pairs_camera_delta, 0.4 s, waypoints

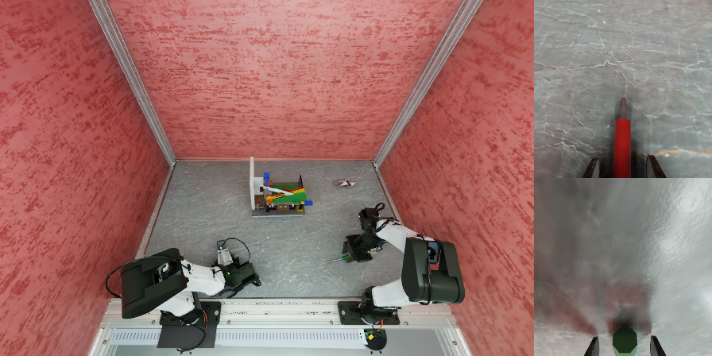R 323 318 879, -28 66 69, 21 75 -63, 37. L -168 313 875, -26 -25 93, 95 -22 21, 32. Camera 892, 1 -64 -77

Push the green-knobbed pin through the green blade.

R: position x=+0 y=+0 z=+1 rotation rx=+0.2 ry=+0.0 rz=+0.0 grip=-15 | L: position x=+2 y=+4 z=+4 rotation rx=-1.1 ry=+0.3 rz=-0.1 grip=+1
